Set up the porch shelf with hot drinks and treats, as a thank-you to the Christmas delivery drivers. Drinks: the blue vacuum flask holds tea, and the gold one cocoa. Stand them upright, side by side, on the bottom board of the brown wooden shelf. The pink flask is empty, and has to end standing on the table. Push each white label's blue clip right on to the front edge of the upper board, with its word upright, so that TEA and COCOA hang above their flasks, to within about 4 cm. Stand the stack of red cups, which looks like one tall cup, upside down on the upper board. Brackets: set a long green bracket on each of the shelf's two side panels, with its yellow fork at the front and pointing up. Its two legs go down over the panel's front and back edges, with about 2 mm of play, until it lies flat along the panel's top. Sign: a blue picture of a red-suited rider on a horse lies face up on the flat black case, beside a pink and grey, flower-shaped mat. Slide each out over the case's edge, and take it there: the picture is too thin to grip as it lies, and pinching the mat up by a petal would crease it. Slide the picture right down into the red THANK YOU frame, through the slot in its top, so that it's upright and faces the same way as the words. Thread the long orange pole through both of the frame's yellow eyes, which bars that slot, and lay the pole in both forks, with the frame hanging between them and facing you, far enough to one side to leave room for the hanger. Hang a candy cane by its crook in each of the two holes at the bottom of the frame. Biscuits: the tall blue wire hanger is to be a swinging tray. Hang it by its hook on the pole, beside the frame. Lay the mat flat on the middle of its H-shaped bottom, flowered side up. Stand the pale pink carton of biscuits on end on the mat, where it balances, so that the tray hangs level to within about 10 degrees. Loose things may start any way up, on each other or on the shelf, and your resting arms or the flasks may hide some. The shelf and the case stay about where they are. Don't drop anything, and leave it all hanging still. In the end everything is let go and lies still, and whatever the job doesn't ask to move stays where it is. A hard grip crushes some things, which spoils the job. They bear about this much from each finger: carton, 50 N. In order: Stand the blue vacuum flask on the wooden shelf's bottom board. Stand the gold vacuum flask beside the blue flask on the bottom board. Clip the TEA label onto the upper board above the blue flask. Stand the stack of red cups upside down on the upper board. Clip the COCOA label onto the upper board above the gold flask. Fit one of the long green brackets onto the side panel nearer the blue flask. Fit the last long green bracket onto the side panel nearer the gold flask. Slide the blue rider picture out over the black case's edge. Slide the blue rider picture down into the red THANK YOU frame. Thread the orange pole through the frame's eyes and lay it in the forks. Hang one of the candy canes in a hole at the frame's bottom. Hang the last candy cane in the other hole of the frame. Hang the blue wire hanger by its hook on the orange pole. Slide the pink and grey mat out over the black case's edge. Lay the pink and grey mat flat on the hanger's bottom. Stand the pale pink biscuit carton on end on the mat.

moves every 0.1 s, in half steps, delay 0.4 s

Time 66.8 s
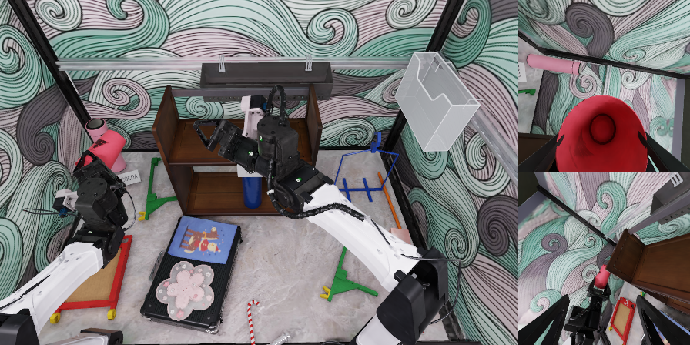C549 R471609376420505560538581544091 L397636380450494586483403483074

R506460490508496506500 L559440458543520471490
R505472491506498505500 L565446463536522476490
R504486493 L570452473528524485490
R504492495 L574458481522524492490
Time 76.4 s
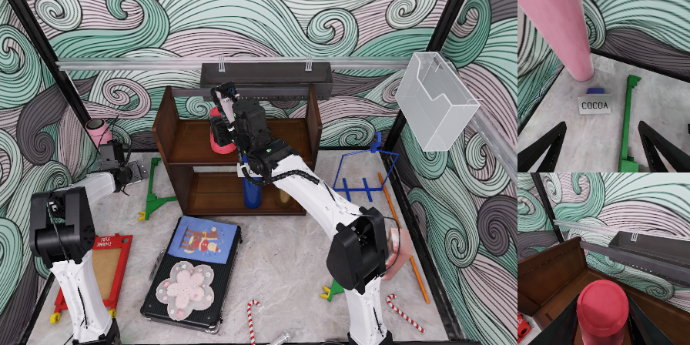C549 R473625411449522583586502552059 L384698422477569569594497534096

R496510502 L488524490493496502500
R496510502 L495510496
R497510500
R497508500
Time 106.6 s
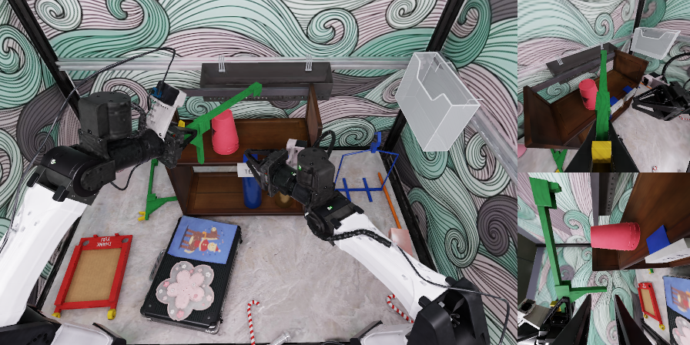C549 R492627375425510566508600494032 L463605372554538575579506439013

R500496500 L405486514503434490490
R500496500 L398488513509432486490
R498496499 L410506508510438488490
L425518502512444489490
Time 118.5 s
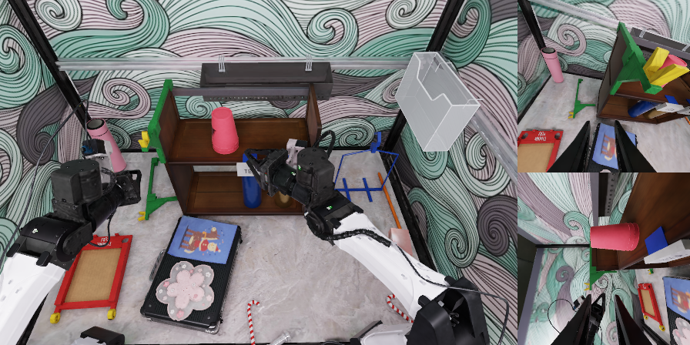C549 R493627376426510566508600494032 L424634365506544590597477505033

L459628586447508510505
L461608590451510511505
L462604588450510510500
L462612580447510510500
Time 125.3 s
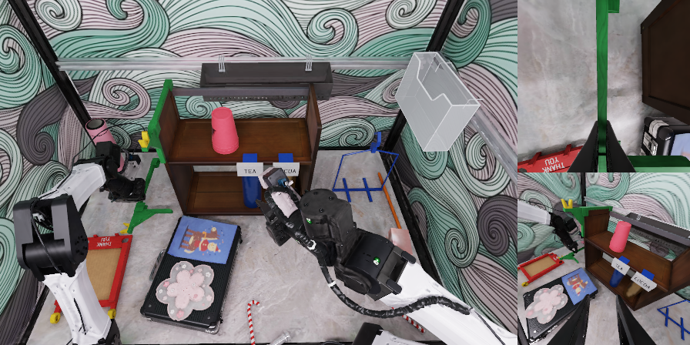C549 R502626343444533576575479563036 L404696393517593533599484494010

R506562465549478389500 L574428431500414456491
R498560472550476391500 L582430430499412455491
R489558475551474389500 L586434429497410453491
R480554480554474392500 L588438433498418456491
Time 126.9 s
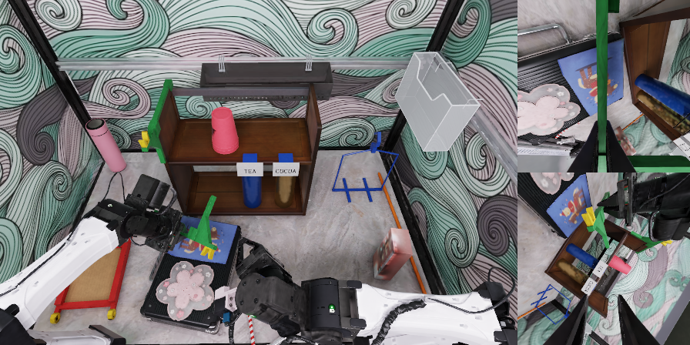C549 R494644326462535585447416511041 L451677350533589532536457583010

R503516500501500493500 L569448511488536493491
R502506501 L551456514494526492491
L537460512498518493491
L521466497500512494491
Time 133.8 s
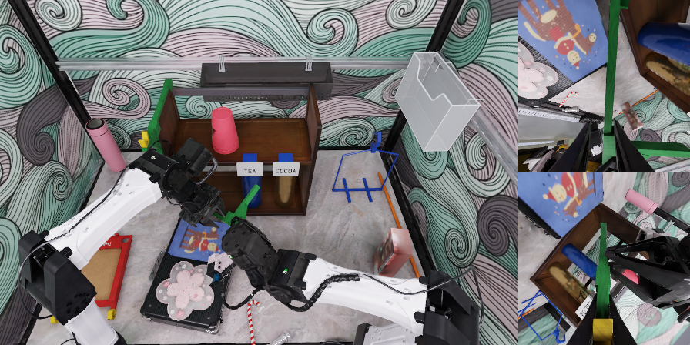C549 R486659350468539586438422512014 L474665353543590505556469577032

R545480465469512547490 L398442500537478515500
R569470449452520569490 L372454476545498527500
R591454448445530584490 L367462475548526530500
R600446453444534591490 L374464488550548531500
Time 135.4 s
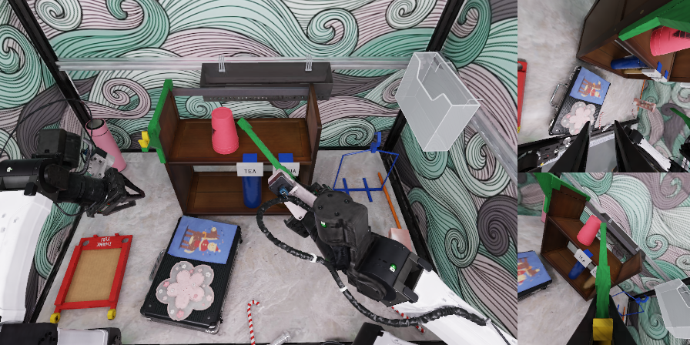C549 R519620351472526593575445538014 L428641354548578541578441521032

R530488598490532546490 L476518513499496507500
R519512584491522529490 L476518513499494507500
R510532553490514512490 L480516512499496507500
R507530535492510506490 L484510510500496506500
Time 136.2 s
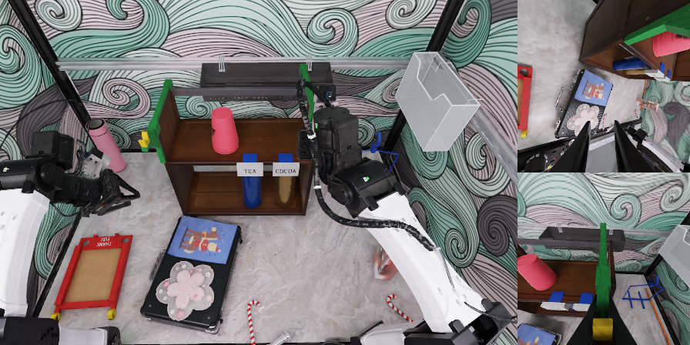C549 R531611383498532595600498503014 L425643355547578541579442519032

R503504505
R503504505
R503502505
R506502502
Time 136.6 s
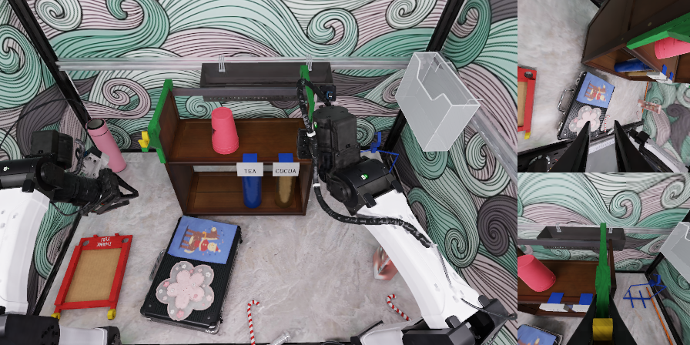C549 R531612384498533595600499502014 L424643356546578542580443519032

R506500500
R507502498
R504502498
R504504498
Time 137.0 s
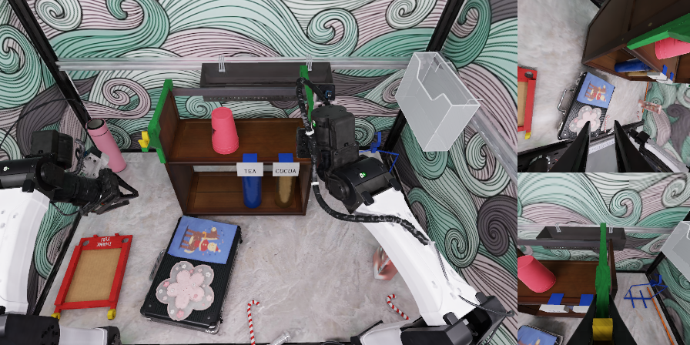C549 R531612385498533594600500502014 L423643356546578542580443519032

R503504500
hold
hold
hold
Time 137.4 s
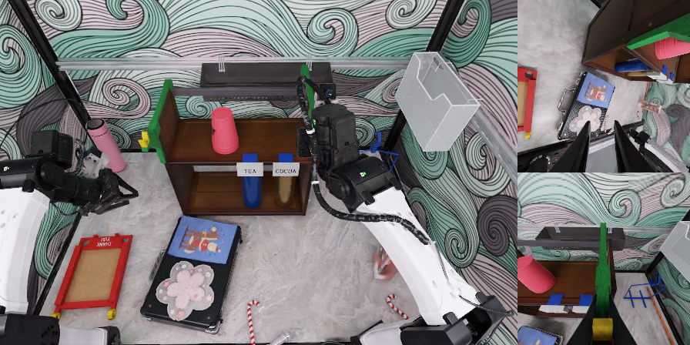C549 R531612385499533594600500501013 L423643356546578542580443519032

hold
R503502500500500497490
R504502501500500494490
R512504502499500486490
R519506503498500477490
R522508502498500472490
R522510502496500471490
R513514503495500475490
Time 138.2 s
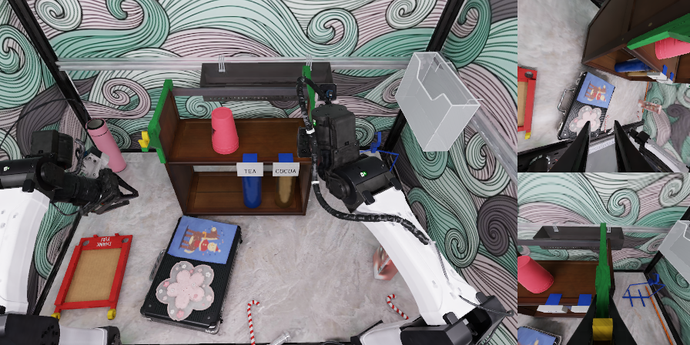C549 R532612385500534594600499500013 L423643356546578542580443519032

R509518505495498478490
R504520508496498483490
R501524511496498489490
R500528513496498492490
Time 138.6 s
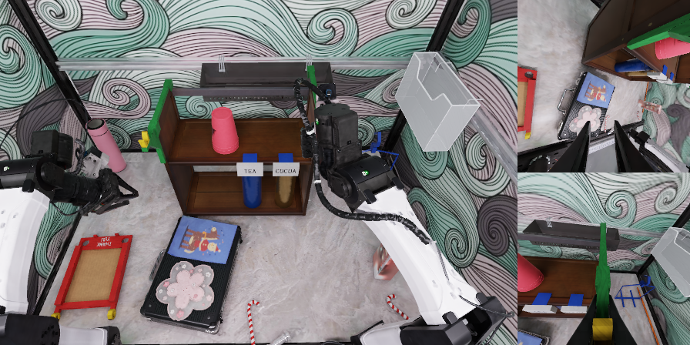C549 R535612385504534594599489499013 L423643356546578542580443519032

R498532514498498493490
R498528512
R495522509
R498514506
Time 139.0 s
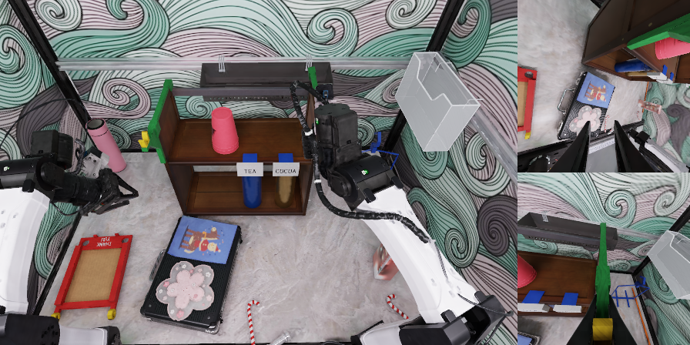C549 R536614386506535594598483500013 L423643356546578542580443519032

R502508504
R506504502506498500490
R509500502506498500490
R510502501506498502490
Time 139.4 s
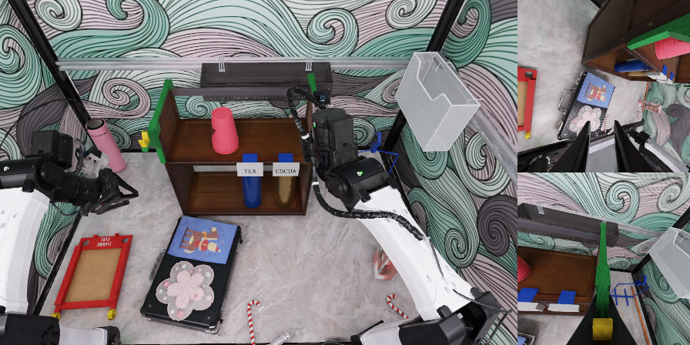C549 R536618387507536593598480500013 L423643356546578542580443519032

R512502502505498504490
R512502502504498508490
R512504502503500513490
R510506501503500518490
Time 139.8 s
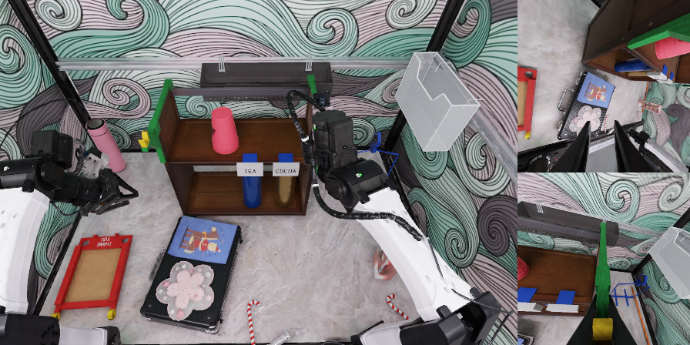C549 R536619388507536593598480500013 L424643356546578542580443519032

R508508499503500521490
R506510500500498521490
R504512498500498521490
R501514498500500518490
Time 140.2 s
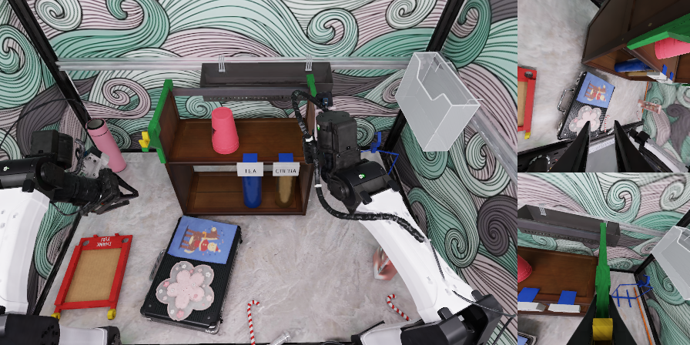C549 R537619388504535593599484502013 L424643356546578542580443519032

R500516497500502516490
R500518497498504512490
R497520497498506506490
R498520496499506504490
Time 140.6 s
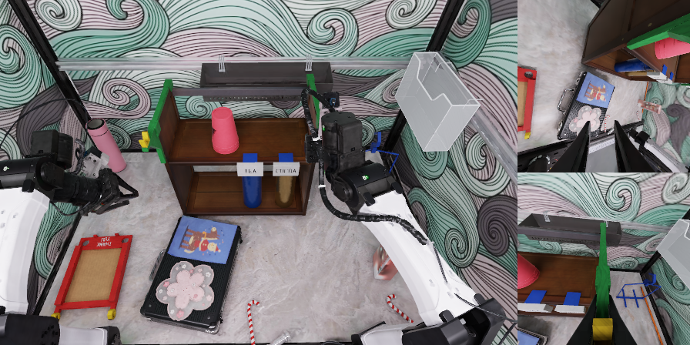C549 R537619388500535594600493502013 L424643356546578542580443519032

R500522497499506502490
R501524498500504500490
R503518497
R503518497503500500490
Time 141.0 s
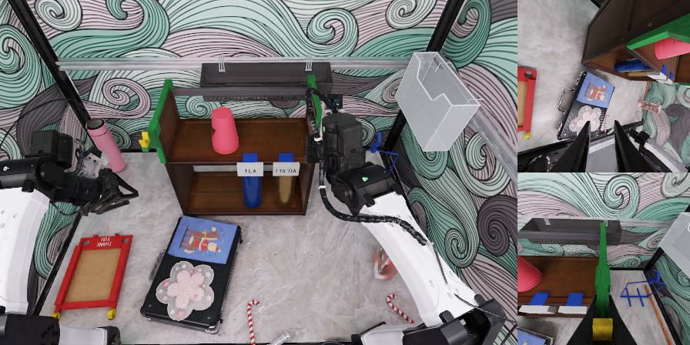C549 R537620388500535594600499500013 L424643356546578542580443519032

R503516497
R501514496
R498512496
R498512496
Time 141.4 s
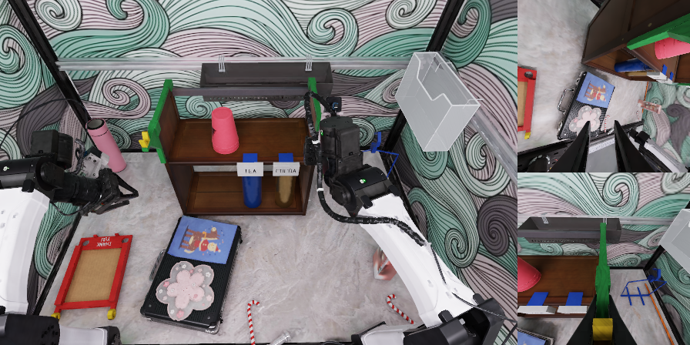C549 R537622388501535594600499500013 L424643356546578542580443519032

R500512497
R501510496
R501510498
R501510498
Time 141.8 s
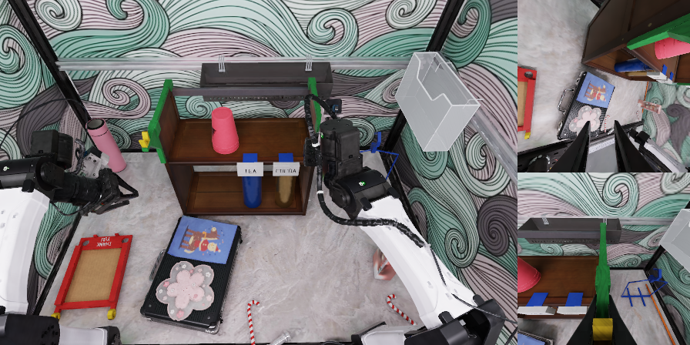C549 R537623388501534594600500499013 L424643356546578542580443519032

R501510498
R501510498
R501510498
R501510498
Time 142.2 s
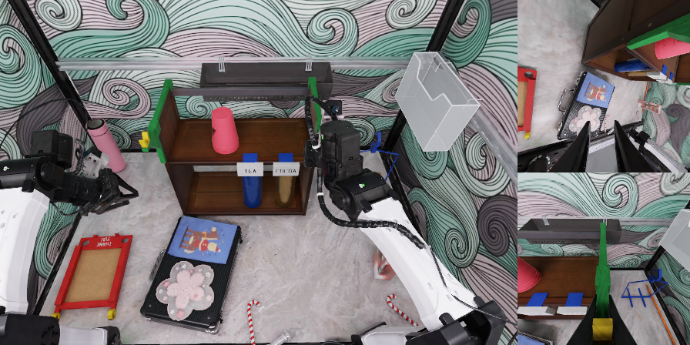C549 R537623387500533594600500500013 L424643356546578542580443519032

R501508498
R501508498
R501508498
R500508497
R500508497
R501508498496500499521
R501508498496500499521
R501506498497500500517
R495488503505498504500
R494476508509498505500
R494476508510498506500
R494476508509498505500
R494478508509498505500
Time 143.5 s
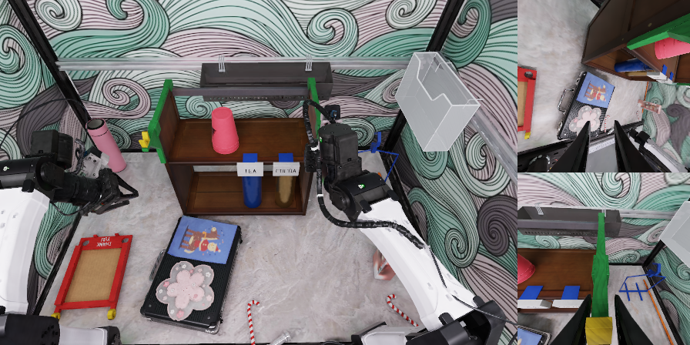C549 R537627386502538592600497499033 L424643356546578542580443519032

R493482505507498504500
R495484503506498502500
R496490502
R499494502
R497496500
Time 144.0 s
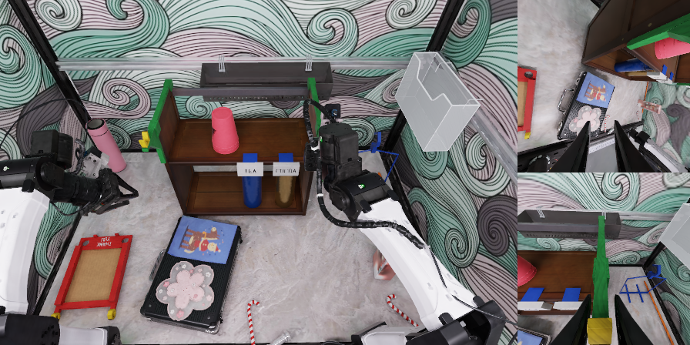C549 R537625387502536593600498499033 L424643356546578542580443519032

hold
hold
hold
hold
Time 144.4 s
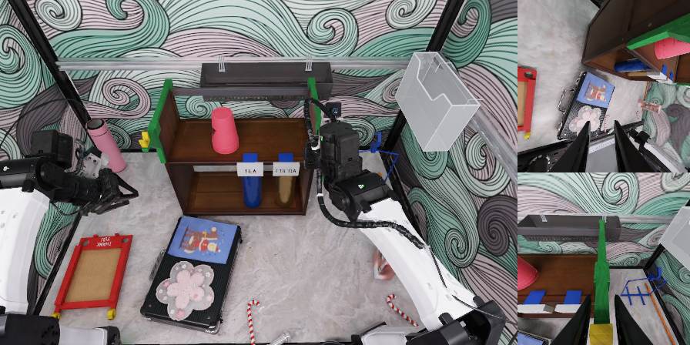C549 R537624387501535594600499499033 L424643356546578542580443519032

hold
hold
R503502497 L493512502508508512506
R502500494 L491522505516516521506
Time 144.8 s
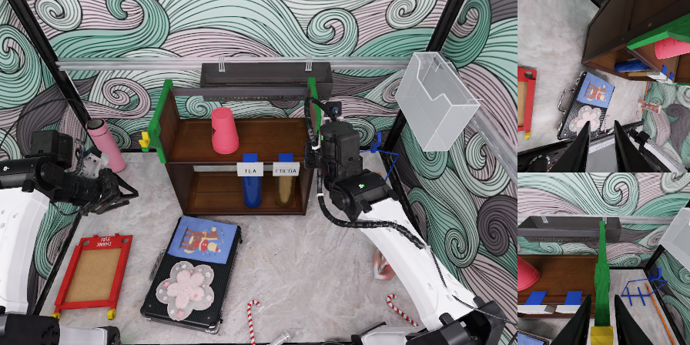C549 R537624387501534594600499499033 L424643356546578542580443519032

R500498487 L474550512533534551510
R500494479 L459572515548550580507
R500492472 L460582508549562594509
R502488463 L462582505543566599506
R508486460 L471572507535566598509
R511488459 L479566509528566597507
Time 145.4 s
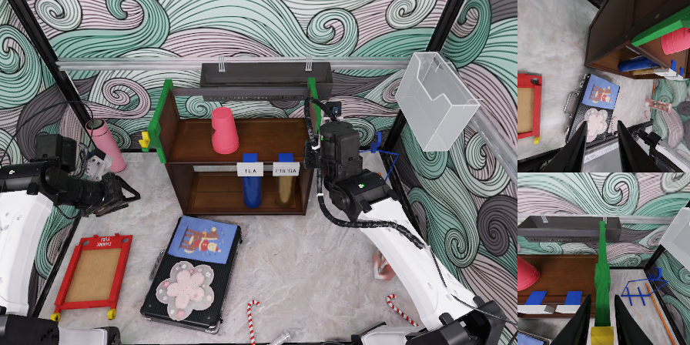C549 R537624387501534594600499500033 L422649356541580543587451509042

R512490461 L487554512524568593510
R509494461 L490542515522568592507
R512496461497506500500 L496536517516570589509
R512496461497506500500 L499534517512572588506
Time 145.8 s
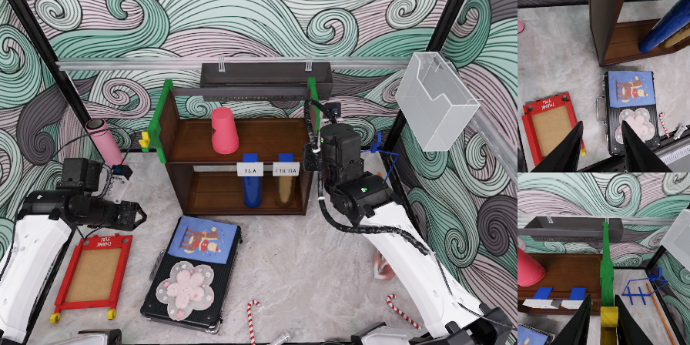C549 R535622384499534594600499502033 L421663354521587545595491472053

R513494459497506500500 L503538515502576585507
R512496461497506500500 L503550513492578584500
R512498463496506502500 L502562501476580579500
R514498465497506503500 L501568493461580574500
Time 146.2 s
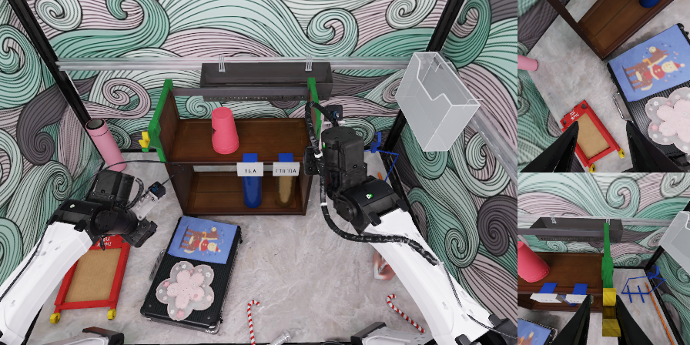C549 R535620380498534594600499502033 L424671354503588547573530439065

R514500468498506506500 L496568486444576563500
R513502466499504510500 L494560482432572556500
R511508468498504512500 L496544499434556541500
R507516470497502513500 L498536512440544531500
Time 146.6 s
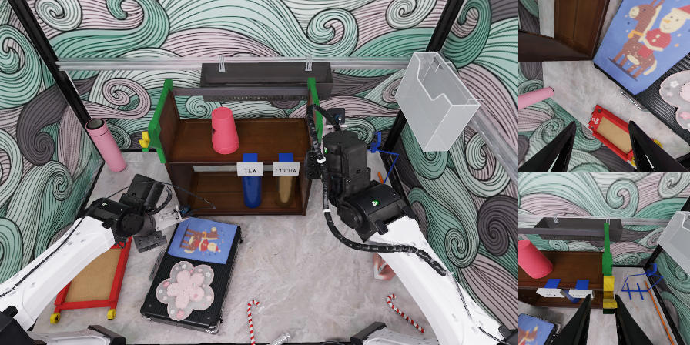C549 R535619376498534594600500502033 L428679355490590542529544415070

R500528469496498517500 L497526516456528521500
R494536469495494519500 L494520513470516514500
R486538467497490526500 L488508498481508510500
R479534466499486533500 L486502491486504507500
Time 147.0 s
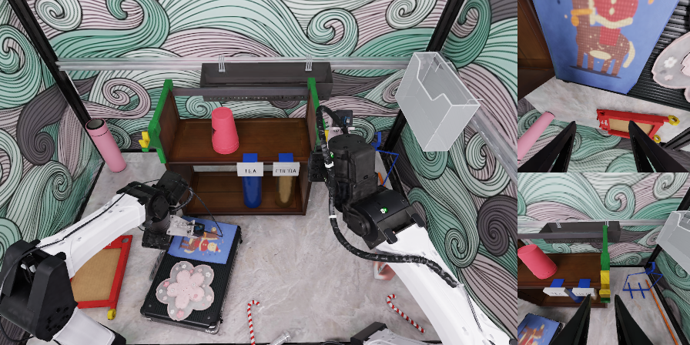C549 R536616372497532595600505502033 L430689357478596519492518402070

R469536466500480537500 L483502486489502507500
R462538468501476540500 L483504486489502507500
R450542469500468544500 L485504487491502505500
R442546470500464547500 L486504488492502506500
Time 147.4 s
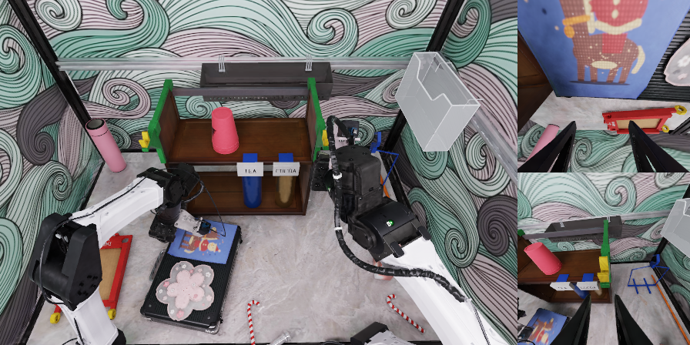C549 R536620368492533594599513504033 L432692362474596510482506402070

R430558468499454554500 L488504490493500505500
R423566467497448560500 L491502492
R417580465493440565495 L494502495
R410584464487436568495 L497500497
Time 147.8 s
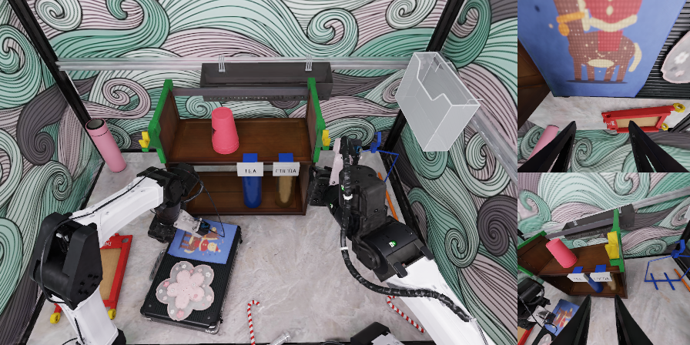C549 R531627363475530592594530515033 L431692361473596508481503402070

R412590465482432568495
R415590468476430566500
R421598473468432560500
R425604471464434556500
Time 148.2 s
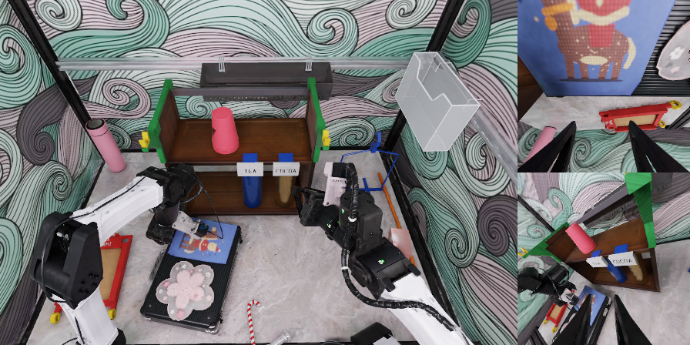C549 R521642359448526581578554532030 L430692360472596506481501402070

R432612469453438549500
R440608465450442547500
R452612467448454537500
R459622468447462529500
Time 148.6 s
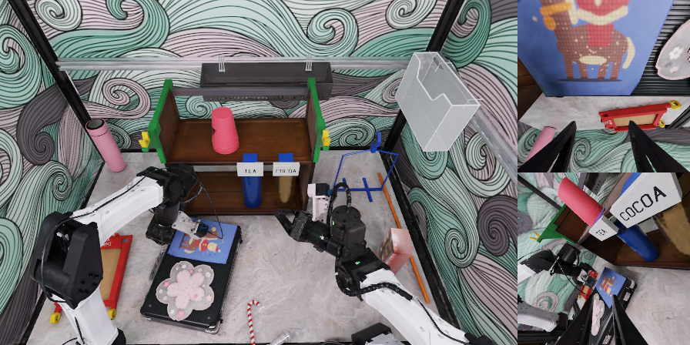C549 R510664357421522557548580536027 L430692360472596506481500402070

R473600470457474516500
R481572479470482511500
R489522488489490509500
R492500491498492506500
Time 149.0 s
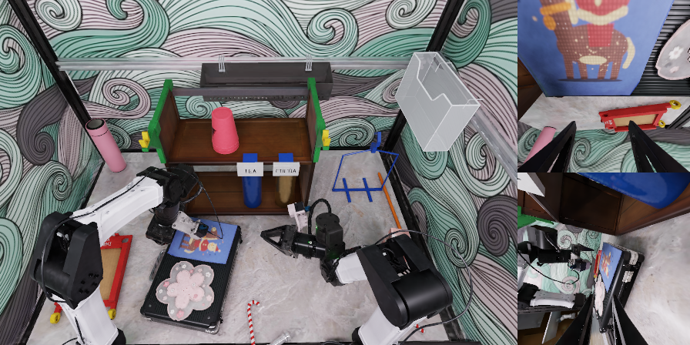C549 R501691355407522529526596512027 L430692360472596506481500402070

R496494486499494504500
R497496487
R497498487
R499500489
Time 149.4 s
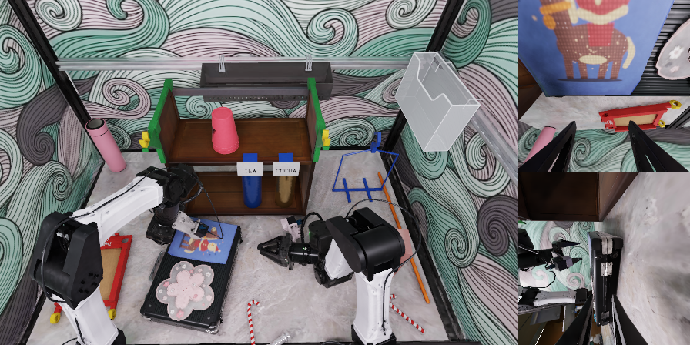C549 R499704354404522519521598496027 L430692360472596506481500402070

R499502489
R501502490
R501504490
R501504493
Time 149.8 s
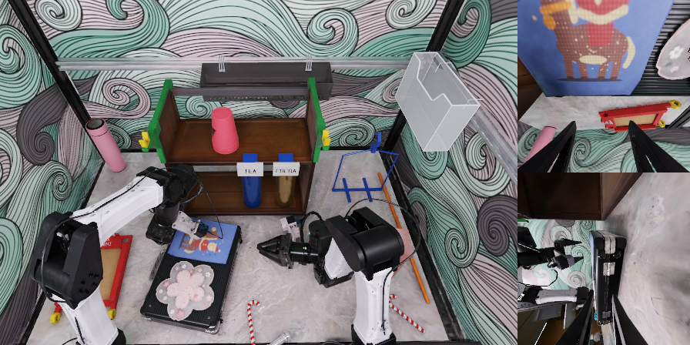C549 R498703353404520518520598497027 L430692360472596506481500402070

R501502496
hold
hold
hold
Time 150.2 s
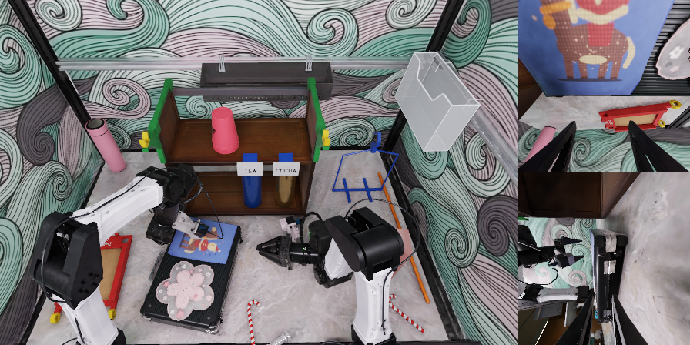C549 R498703353403520517520598497027 L430692360472596506481500402070

L500508503
L503514505503500500500
L505530507
L505542507504500498500
L503548503
L501546498501498498500
L503534500
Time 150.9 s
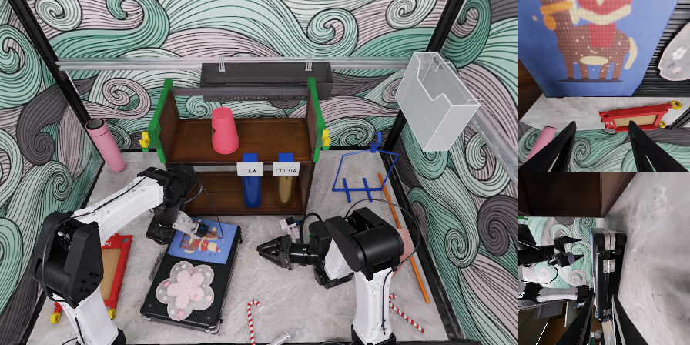C549 R498703352403520516520598496027 L430693361472596506481501402070

L503526503
L503518503
L503514503
L502510501
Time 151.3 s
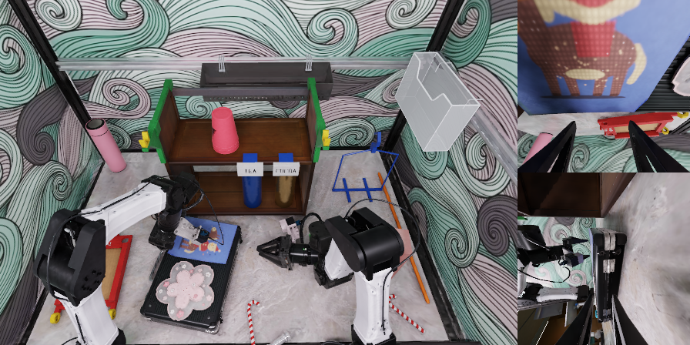C549 R498703352403520516520598496027 L429700360471596505481500402070

L502510501
L502510501
L502510501
L503510503
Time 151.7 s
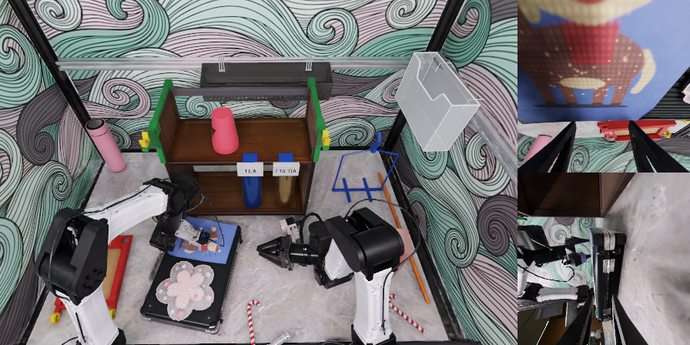C549 R498703352403520516520598496027 L429702360472596506482500402070

L503510503
L504510501
L503510503
L502510501
L502510501
L502510501
L503510503
L503510503
L504510501
L506508500
L515508494498498499500
L523506491498496499500
L537506490
L553506487498494496500
L564506486497494495500
L568506487496494492500
L567506488496496492500
L566506487496496489500
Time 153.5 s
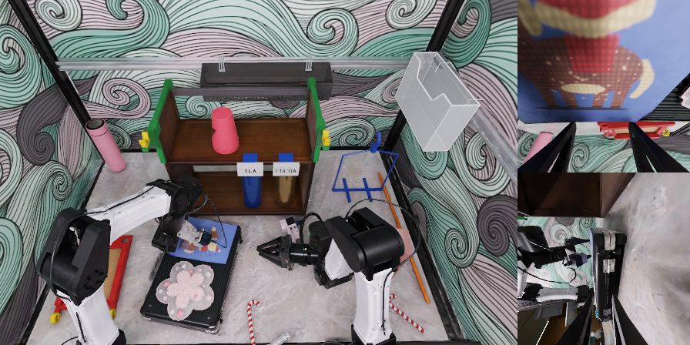C549 R498703352403520516520598496027 L431702359469595507482501402070

L557506491496496489500
L548508493496498489500
L535508496496496489500
L529506496496496489500
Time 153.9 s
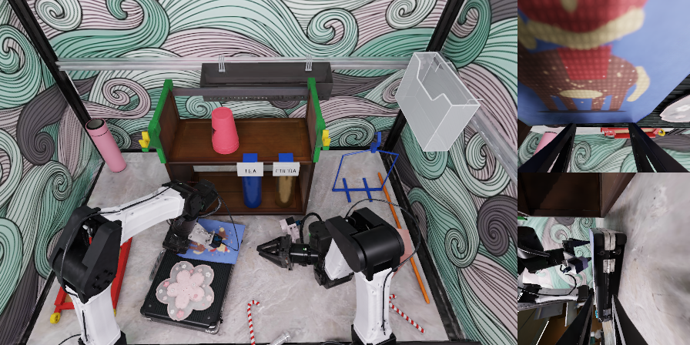C549 R498703352403520516520598496027 L438701358467594507481501402070

L525506498496496489500
L525506498496498489500
L525506498496498489500
L525506498496498489500
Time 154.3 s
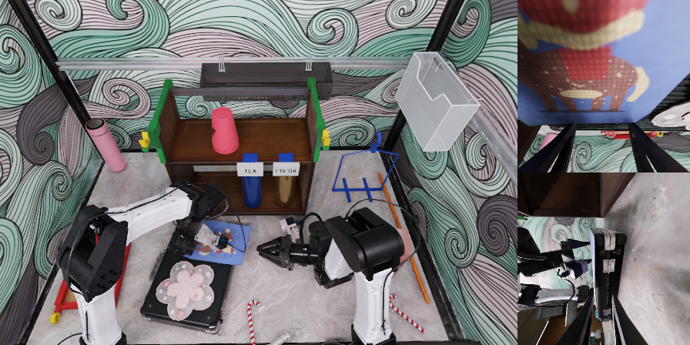C549 R498703352403520516520598496027 L442702357467594507481501402070

L524506497498498490500
L518506497499498492500
L513506497
L510506498
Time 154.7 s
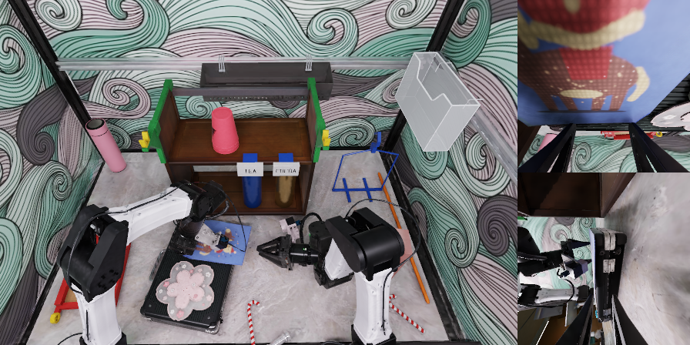C549 R498703352403520516520598496027 L443702357468594507481500402070

L510506498
L508506499
L510506498
L510506498
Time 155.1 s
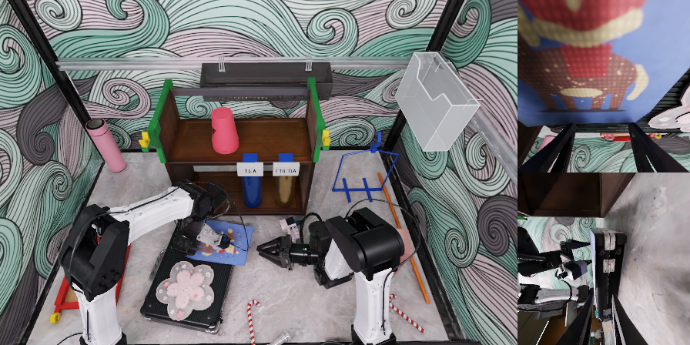C549 R498703352403520516520598496027 L444702357469595506482500402070

L510506498
L510506498
L510506498
L510506498
L510506498
L506504500
L501502498
L494490492494500498500
L485478487492500501500
R496502502 L490456484491498495500
R492502504 L493432484492498494500
R479502509 L506400487505490475500
R468502513 L518376491518482460500
R459500518500498500500 L504360483527476449500
R458504519 L491356479532472446500
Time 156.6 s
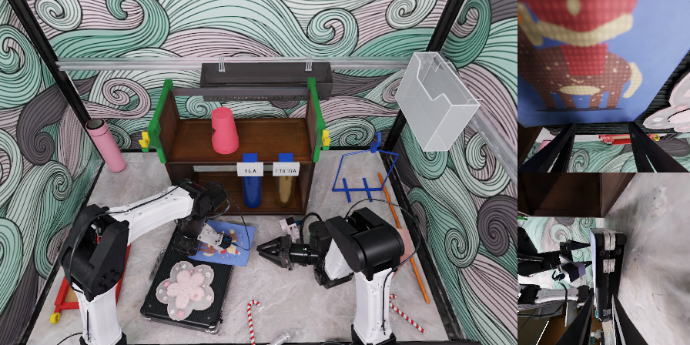C549 R498703352403520516520598496027 L446701356473596503482498402070

R460510516 L473388480525476461500
R464516512491502498500 L461428481516482477500
R468516510491502498495 L466468487506490492500
R471512510491502498495 L471490488502494501500
